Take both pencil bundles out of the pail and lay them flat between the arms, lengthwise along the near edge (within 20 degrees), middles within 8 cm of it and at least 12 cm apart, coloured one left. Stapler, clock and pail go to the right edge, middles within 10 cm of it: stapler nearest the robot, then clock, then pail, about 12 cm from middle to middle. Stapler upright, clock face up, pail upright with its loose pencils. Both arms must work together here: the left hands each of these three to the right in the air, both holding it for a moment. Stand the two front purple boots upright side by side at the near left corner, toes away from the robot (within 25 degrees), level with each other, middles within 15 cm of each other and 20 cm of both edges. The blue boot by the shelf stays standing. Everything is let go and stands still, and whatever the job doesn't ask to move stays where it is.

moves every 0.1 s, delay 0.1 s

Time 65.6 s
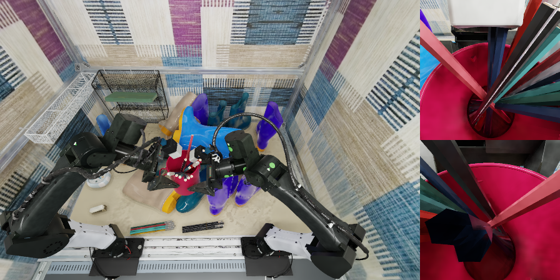C550 R484627315408540500500501600089 L477619316581558500501498400091

R500496499 L498503499
R500492498502499503490 L497505497498499502500
R500492498502499503490 L497505497498499502500
R500492498502499503490 L497505497
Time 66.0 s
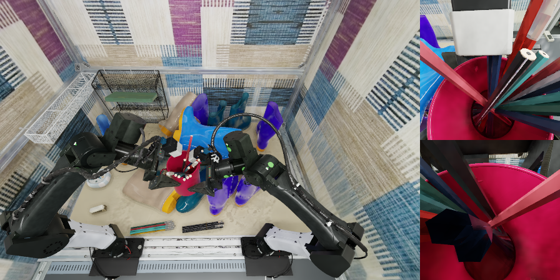C550 R484628315409542500501502600089 L478618316582557501502500400092

R500492498502499503490 L497505497
R500492498502499503490 L483501497
R500492498502499503490 L468497497
R500493499502499503490 L461495495498500502500
R512487506502505502490 L459497496498497502500
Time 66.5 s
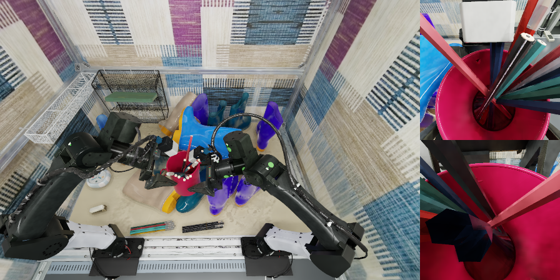C550 R484628315409541500501502600089 L474617317582557503504500400092

R524483514502510502490 L461503495497495503500
R534479518501514501490 L460509498496491504500
R539476521501517501490 L465515501495488504500
R538477518500516500490 L471520503494487504500
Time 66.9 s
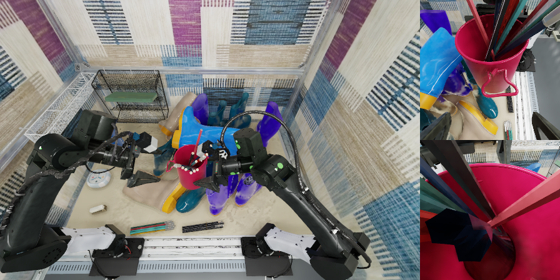C550 R491624320409539511512500599089 L461615318582556513514502401092

R536483516499515499490 L477522505494486503500
R536486516498515499490 L479522509494484503500
R537488516497516499490 L479521513495481503500
R536488515497515499490 L480519516496481503500
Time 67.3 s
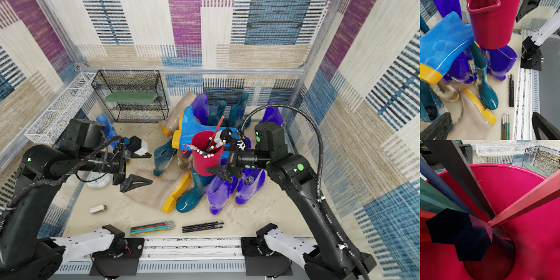C550 R503617327412538529531499595089 L454620319578558522527500404092

R536488515498515499490 L480519518497479503500
R536489515498514499490 L479520519497478503500
R533493514498513499490 L480520519497479502500
R534497515497513499490 L478519520497478502500
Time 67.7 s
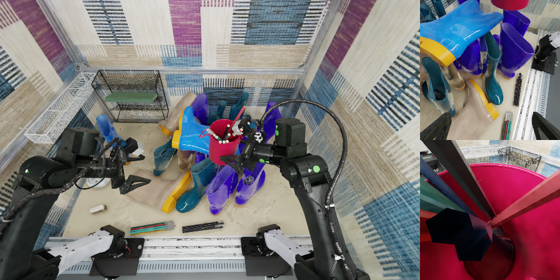C550 R516612333420537547550498587089 L448625321573560534543499410092

R534500518496513499490 L478520521497477502500
R534501519496513499490 L479519520497478502500
R535503520496513500490 L478520519497478502500
R535504518497513500490 L477519520498478502500
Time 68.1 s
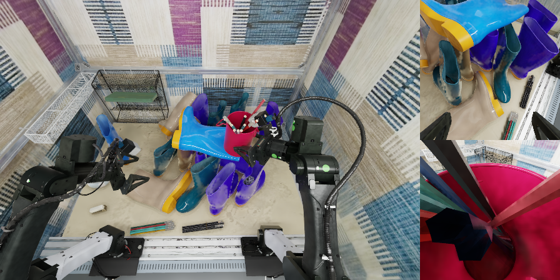C550 R528610339430538561565498576089 L443630325565560546559498420092

R537504519497513501490 L476519520498477502500
R537506519498512501490 L476519519498477502500
R537509520498512501490 L476519520498477502500
R537511520498512501490 L476519519498477502500
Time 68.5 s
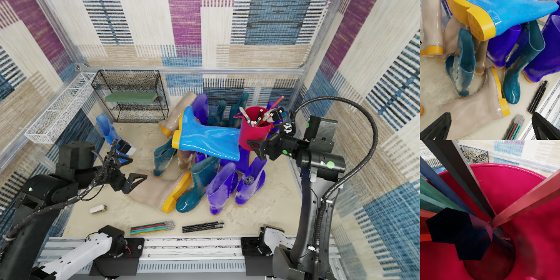C550 R541611345443538573578498562089 L438634328555561557573498432092

R526511515498507501490 L480514516499482502500
R527517517498507501490 L480514516499482502500
R530522519498508501490 L478515516499481502500
R536526521498510502490 L476518516499479502500
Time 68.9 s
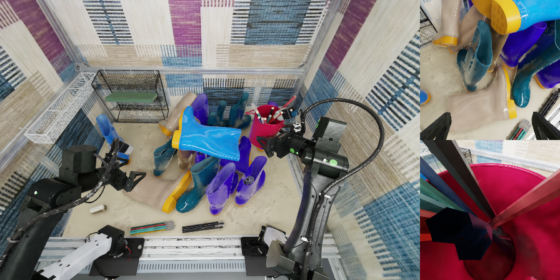C550 R551614350452538579585499553089 L433638331545562564583498444092

R528519516499508501490 L479515513499482502500
R527519516500507501490 L479514514499482502500
R529521516500508500490 L478515514499481501500
R536528518499511501490 L476518515499480502500
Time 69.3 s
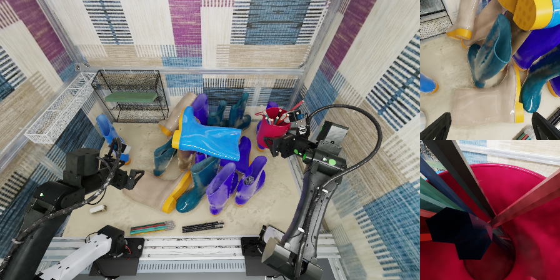C550 R560620354459539583590499545089 L429643334535562570590497457092

R528522514499509501490 L479515512499483502500
R529523514500509501490 L478514513500482502500
R530525514500510500490 L477514513500481502500
R535532515500512500490 L474518513499479502500
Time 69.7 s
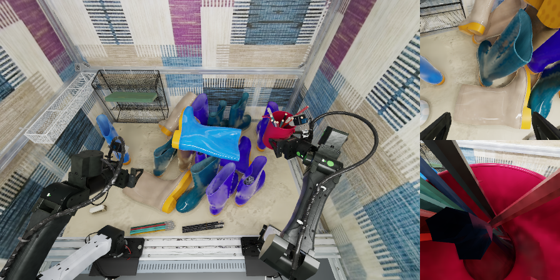C550 R568628358466539586593500537089 L425647337525563573595497470092

R528524511499510500490 L478514511499482502500
R528524511500511500490 L477514511500481502500
R530525511501511499490 L476515511500480502500
R534534512500512500490 L474518512500479502500
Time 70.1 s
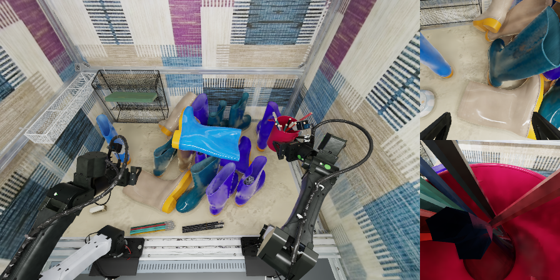C550 R575637360473539588596500529089 L420651339514564576599497484092

R529527509500511500490 L478514510499482502500
R528526510501511499490 L478514510500482502500
R529528511501511499490 L476515510500480502500
R533536512500513499490 L474521511499479503500
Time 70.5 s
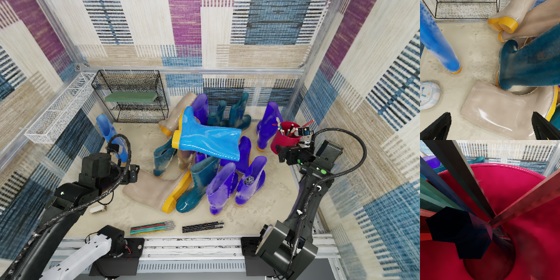C550 R581646362480539590598500521089 L416654342503563577600497498092

R529529510499511500490 L477517509498482503500
R530529511500512499490 L477516509499481503500
R530529512501512499490 L475516509499480503500
R532535514501513499490 L473520509499478503500
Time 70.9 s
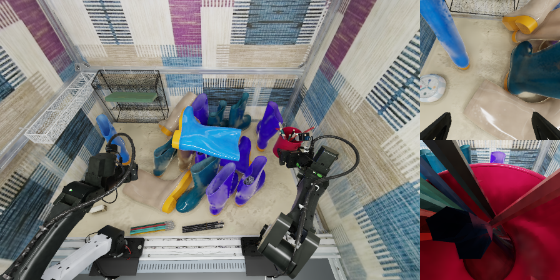C550 R587656365488540591599501513089 L412659344492564577599497512092

R529529511500512499490 L476517507498482503500
R528528513501512498490 L476517506499481503500
R528526516502512497490 L475516506500480503500
R529532520502513498490 L473520506499478504500
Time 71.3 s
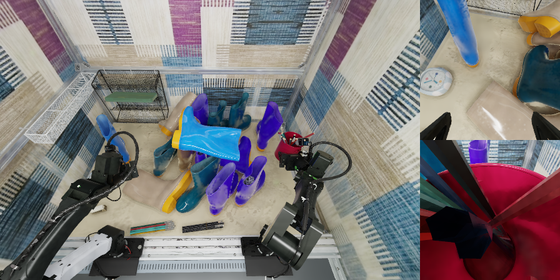C550 R593667368495540591600502505089 L408663346482564574596497527092

R525527516501511499490 L476517504499482504500
R520527517502511498490 L474517504499481504500
R519525520503510497490 L473517503499479504500
R519530524503511497490 L471519504499477504500
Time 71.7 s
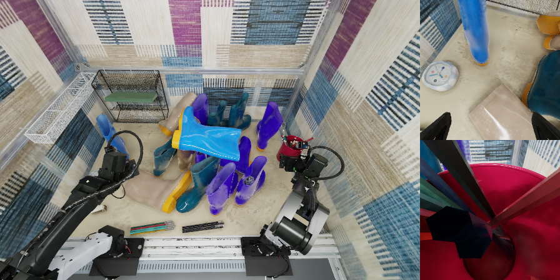C550 R598678372503542591600502496089 L403669349471565570591498540092

R518538519502510498490 L469523504499475505500
R517540514502509497490 L466526503499472505500
R514527509503508496490 L470522501500476505500
R512526507504506496490 L468520501501475505500
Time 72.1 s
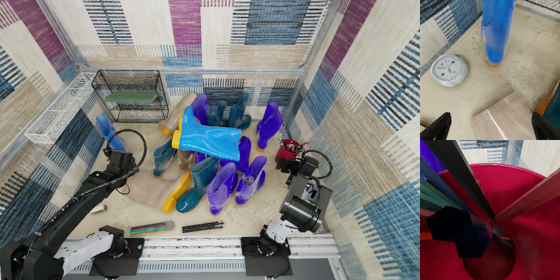C550 R601692376507544590600503491089 L398676351457566561582500558092

R510526505505505496490 L467521501501473505500
R509523504505504496490 L470519499500477505500
R508520502503504497490 L469522498499475506500
R507510502504504497490 L467522498501473506500
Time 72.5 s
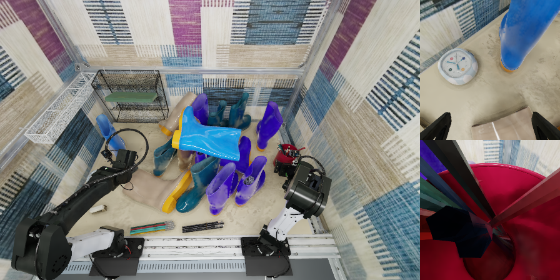C550 R602702377509543590599502489089 L392682354445566552568499573092

R508506504504503496490 L462528499500470507500
R506512502502503498490 L461529500500468507500
R505512500501503499490 L462523500502469507500
R504509499500503499490 L466516501503472507500
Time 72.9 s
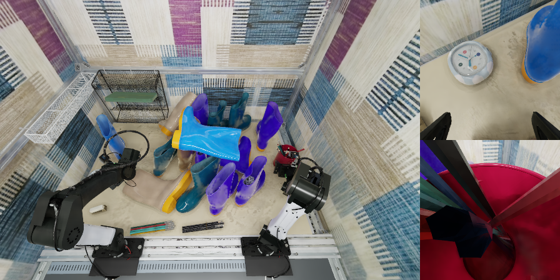C550 R603704378510539591599500489089 L384693355433566534547502588092

R503508498499503500490 L470512498503476507500
R503508497499503500490 L477506496501483507500
R503508497499503500490 L480505494500486507500
R504508498499503500490 L481505493498488507500
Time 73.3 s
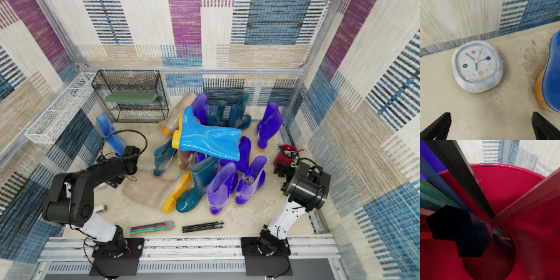C550 R603704378510538592599500489089 L378698357427564523529498596092

R503508498498503500490 L480507493497488507500
R503508498498503500490 L481507492496489507500
R502508497497502501490 L482506492496490507500
R501508497497502501490 L483505492495490507500
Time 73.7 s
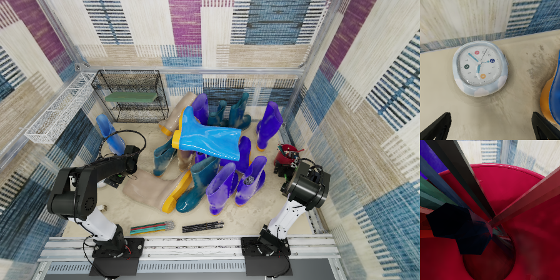C550 R603704379512537592599499487089 L375701358425563518520496598092

R500508497497501501490 L483505492495491507500
R500508497497501501490 L484505491494491507500
R500508497497501501490 L486503489494493507500
R500507497497501501490 L487501488493495507500
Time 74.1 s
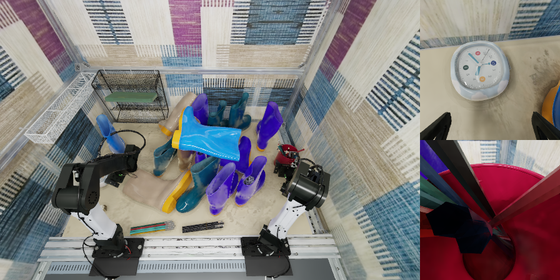C550 R603704379513537592599499487089 L374703359424563515514494599092

R500507497497501501490 L488499487493496506500
R500507497497500501490 L489499487492496506500
R500507497497500501490 L489499487492497506500
R500507497497500502490 L490499488492497506500
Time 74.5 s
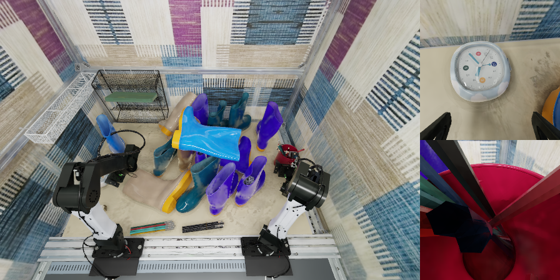C550 R603704379513537592599499487089 L373703359423562514512493599092

R499507497497500502490 L491500488492498506500
R499507497497500502490 L494500491494499504500
R498507497497500502490 L497499494496499502500
R499507497 L499499497
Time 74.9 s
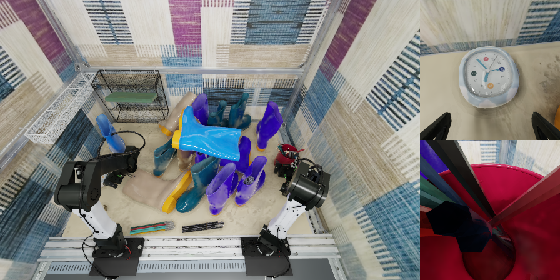C550 R603704379513537592599499487089 L371703356420559509510499599092

R498506498
R498507498
R498506498
R499506497
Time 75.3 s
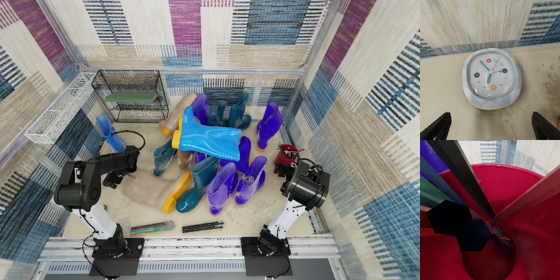C550 R603704379513537592599499487089 L370702356419559507510501600092

R499506497
R498506497498500501514 L494510502
R498506498498500501505 L488518502
R498506498 L484523503
R499495502 L483524502
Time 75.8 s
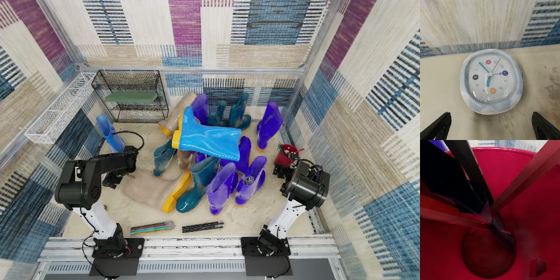C550 R603707377513542590599500485092 L368705356419559506508501600092

R500490504504499498500 L486518504
R501490504504499498500 L488513505
R500485497504499498500 L490510505502502499500
R499479490504499498500 L491510503
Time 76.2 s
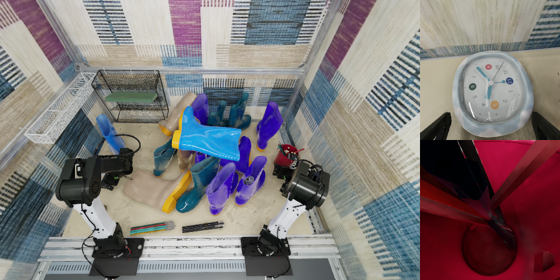C550 R603708377513542590599501485092 L362709356418558505507501600092

R497470486504498498500 L495510502500502498500
R499462487504498498500 L499508500499503498500
R500464490504498498500 L502508499499503497500
R497472492 L503508499499502497500
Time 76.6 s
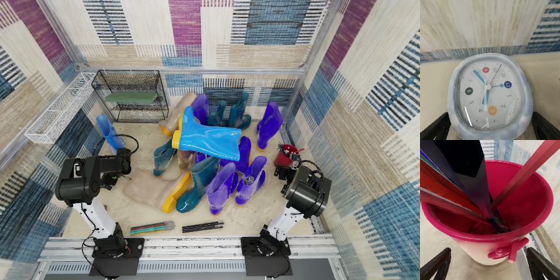C550 R603701373514540591599500485092 L360709357418557506507500600092

R496481492 L503508499499502497500
R496484493 L503508499499502497500
R498484495 L502507499500502497500
R499484496 L501505499
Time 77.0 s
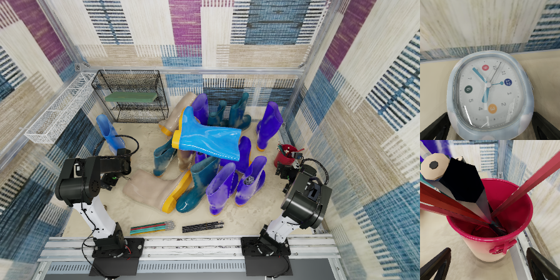C550 R602696371513540590599500486092 L361711357419558506508501600092

R499484497
R500482498
R500479499503499499500 L500498501
R500480500503499498500
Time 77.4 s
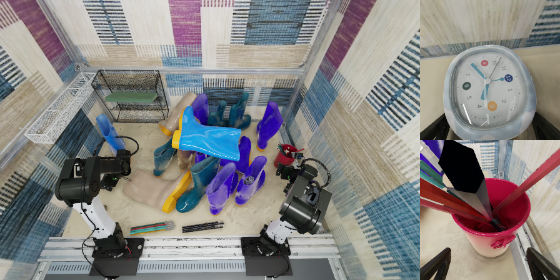C550 R602695369513542590599501485092 L361712357420560507509501600092

R501482501504499498500
R502484502504499498500
R502485503504499498500
R502485503504499498500
